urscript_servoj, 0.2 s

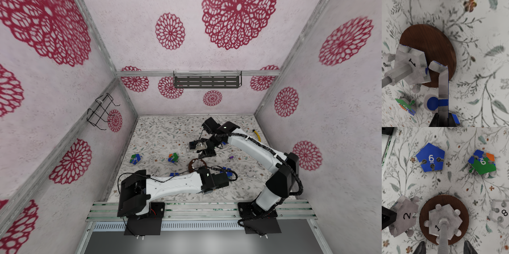R joints 40 102 95 -67 -30 -58, 241 10 195, -13 52 -84, 97 23 -1, 37. L joints -77 99 74 -62 -25 10, 144 11 111, 44 6 -89, -89 -7 -45, 9. Camera -56 59 799, 64 0 -77, 0 -100 0
servoj([0.6930, 1.7841, 1.6662, -1.1706, -0.5160, -1.0178]) # right
rq_move(155) # right
servoj([-1.3384, 1.7215, 1.2886, -1.0821, -0.4445, 0.1664]) # left
rq_move(232) # left

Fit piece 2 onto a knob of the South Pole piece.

rq_move(255) # right
rq_move(255) # left
